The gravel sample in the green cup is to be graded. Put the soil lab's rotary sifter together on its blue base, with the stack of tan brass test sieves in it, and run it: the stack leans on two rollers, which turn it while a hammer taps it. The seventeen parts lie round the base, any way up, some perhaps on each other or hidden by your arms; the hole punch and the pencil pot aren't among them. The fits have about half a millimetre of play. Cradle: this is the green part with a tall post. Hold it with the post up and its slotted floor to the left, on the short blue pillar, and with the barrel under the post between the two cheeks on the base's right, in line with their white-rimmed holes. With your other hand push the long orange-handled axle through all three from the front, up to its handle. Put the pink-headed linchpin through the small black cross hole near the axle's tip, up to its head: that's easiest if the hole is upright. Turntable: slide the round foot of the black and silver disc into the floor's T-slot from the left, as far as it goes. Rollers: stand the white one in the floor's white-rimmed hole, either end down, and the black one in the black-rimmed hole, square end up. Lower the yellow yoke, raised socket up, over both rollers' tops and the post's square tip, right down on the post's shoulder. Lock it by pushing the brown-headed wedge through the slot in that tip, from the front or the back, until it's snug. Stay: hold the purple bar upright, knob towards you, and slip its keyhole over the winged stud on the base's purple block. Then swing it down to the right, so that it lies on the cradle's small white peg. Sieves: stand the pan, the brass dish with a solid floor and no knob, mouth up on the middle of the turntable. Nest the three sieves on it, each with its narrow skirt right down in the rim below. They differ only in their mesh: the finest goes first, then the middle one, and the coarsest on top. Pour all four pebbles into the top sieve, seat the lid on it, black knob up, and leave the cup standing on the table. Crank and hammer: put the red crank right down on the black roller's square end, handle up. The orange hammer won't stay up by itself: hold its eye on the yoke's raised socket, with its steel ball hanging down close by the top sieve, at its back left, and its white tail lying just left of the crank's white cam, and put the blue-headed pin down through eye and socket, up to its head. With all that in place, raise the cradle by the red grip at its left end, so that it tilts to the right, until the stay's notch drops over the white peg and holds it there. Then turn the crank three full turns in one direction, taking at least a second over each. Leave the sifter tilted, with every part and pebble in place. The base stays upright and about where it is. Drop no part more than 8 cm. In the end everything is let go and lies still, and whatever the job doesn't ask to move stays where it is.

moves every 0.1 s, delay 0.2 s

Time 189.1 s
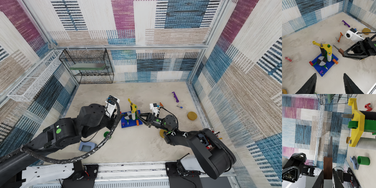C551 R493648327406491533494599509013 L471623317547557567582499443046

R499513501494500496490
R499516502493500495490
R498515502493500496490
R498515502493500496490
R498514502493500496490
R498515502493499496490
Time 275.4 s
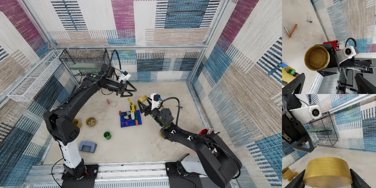C551 R501637350438491578573531561070 L489622349592537490532411467087

R500469497509500507490
R501479497506500505490
R501489498503500502490
R502495499
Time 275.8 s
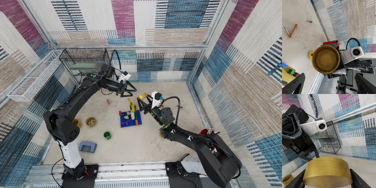C551 R500628350438480576570531565070 L489622349592537490532411467087

R501498499
hold
hold
hold
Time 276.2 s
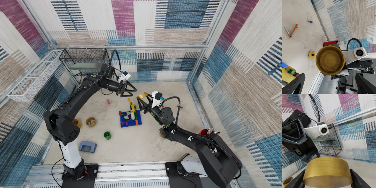C551 R501627349439478576569531565070 L489623349592537490532411467087

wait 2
R501502501
R500502501
R500502501
R500502501
R500502501 L505502499
R500502501 L510503498
L512504498
L511502499
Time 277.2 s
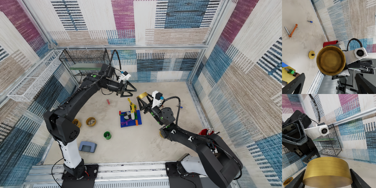C551 R501627349439478576569531565070 L490623349592538490533411468087

L509500501
L508500502502500499500
L509501501
L508501501
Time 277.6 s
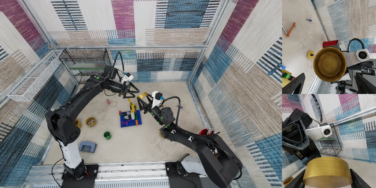C551 R501627349439479576570531565070 L493624348592538489533411468087

L505502502
L503502503
L501502503
L501502503
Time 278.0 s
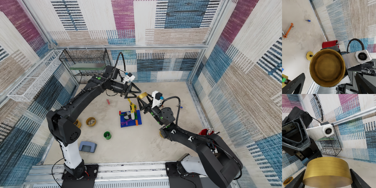C551 R501627349439479576570531565070 L495624348592537489532411467087

L501502502
L501503502
L500503502
L500502501
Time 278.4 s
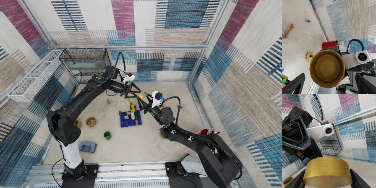C551 R501627349439479576570531565070 L495624348592537489532411467087

hold
hold
L503501501
L505502501
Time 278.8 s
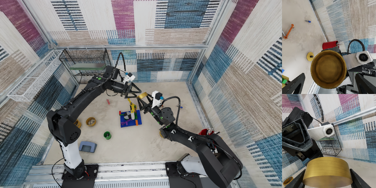C551 R501627349439479576570531565070 L496624348592537489532411467087

L507503500
L508504500
L509505500
L508506501
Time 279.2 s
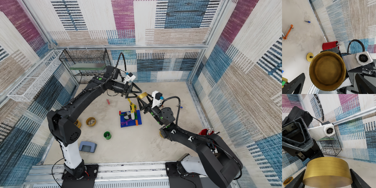C551 R501627349439479576570531565070 L497624348592537489532411466087

L508506501
L508507501
L506506501
L504505502
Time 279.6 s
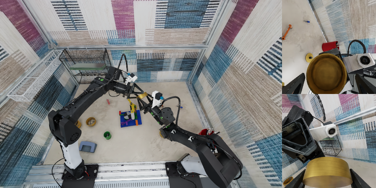C551 R501627349439479576570531565070 L499625348592537489532411466087

L502504502
L501503502
L501504502
L501504502
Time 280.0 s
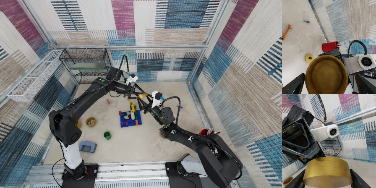C551 R501627349439479576570531565070 L500626347592537490532411466087

L501503501
L501503501
L501503501
L501503501
L501503501
L501503501
L501503501
L501503501
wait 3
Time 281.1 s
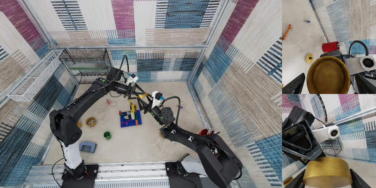C551 R501627349439479576570531565070 L500627348592537489532411467087

L500499500501500500460
L499499500501500500460
L500499499500500500460
L500499499500501500460
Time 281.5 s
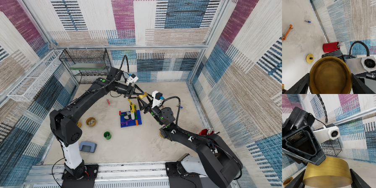C551 R501627349439478576570531565070 L500627348592538490533412467069

L500498499500501500460
hold
hold
hold
hold
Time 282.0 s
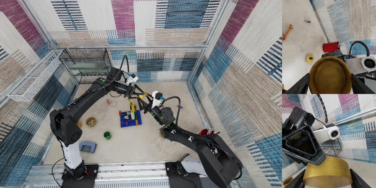C551 R501627349439479576570531565070 L500627348592538490533412467070

hold
hold
hold
hold
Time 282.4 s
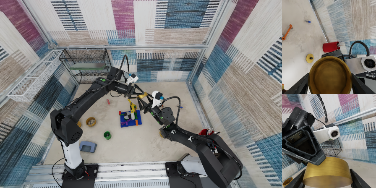C551 R501627349439478576570531565070 L500627348592538490533412467070

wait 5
R500501500500500500514
R500501500500500500513
R500501500500500500512
R500504500 L501497501
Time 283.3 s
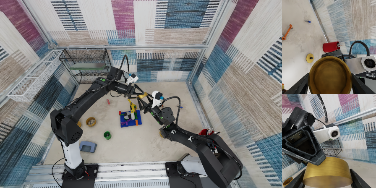C551 R501626349439478576570531565076 L500627348592538489533412467070

R500505500 L501496502
R500505500 L501496502502499498490
R500505501 L501496502502499498490
R499505500 L501497502
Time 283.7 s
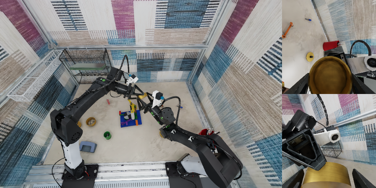C551 R501626349439477576569531565081 L500627347591539489534412468070

R499505500
R499505500
R500505501 L499498498
R500505501 L499497498
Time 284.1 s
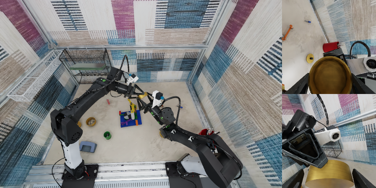C551 R501626349439477576569531565081 L501627348592538490533412467070

R500505501 L499496498
R500505500 L499495498
R500505500 L499495498
R499505500 L499495498
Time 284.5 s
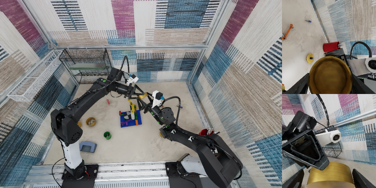C551 R501626349439477576569531565081 L501628348592538490533411468070

R500505500 L499496498
R500504500 L499497499
R500504501
R500503500
R500502500
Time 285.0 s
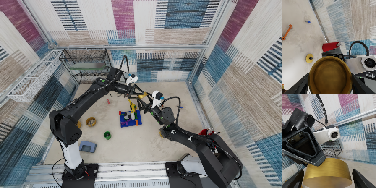C551 R501626349439478576569531565081 L500626348592538490532411467070

hold
hold
hold
hold
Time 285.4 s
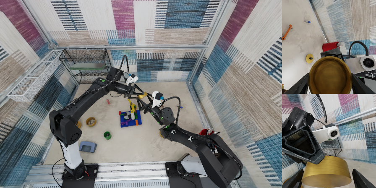C551 R501627349439478576570531565081 L500626348592538490532411467070

R507504488501498499500
R514507475501497499500
R514504472502496499500
R514502471505493497500
R512509472506490494500
R508512478504491493500
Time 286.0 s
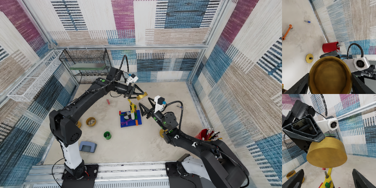C551 R505631342436480574568530567081 L500626348592538490533411467070

R504518480505488491500
R501520482506485488500
R502522484505487489500
R501526483504486488500
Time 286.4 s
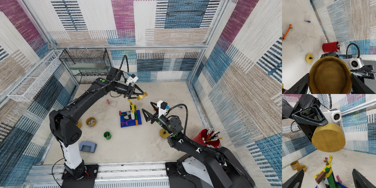C551 R509640337429487569565523572081 L500626348592538490533411467070

R501528483504484487500
R502524486505487489500
R502527485505486488500 L491504493506504502490
R501530482505484487500 L481508485512508503490
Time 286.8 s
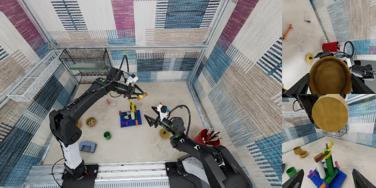C551 R511649335421497562560518578081 L500626348592538490533411467070

R502523484505486489500 L481508483512509503490
R502526484505485488500 L472509479514510504490
R502532482504483486500 L465510477517511504490
R502529485502486488500 L469509479513509504490
